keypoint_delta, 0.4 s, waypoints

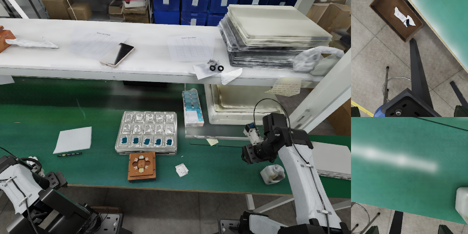R 321 637 298, -5 97 22, 98 1 18, 56. L -461 720 172, 0 100 1, 70 0 71, 87. Camera 1466, 2 79 62, 100 -2 0

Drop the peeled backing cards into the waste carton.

R500500500495500499504500501 L539474620525502469461498562
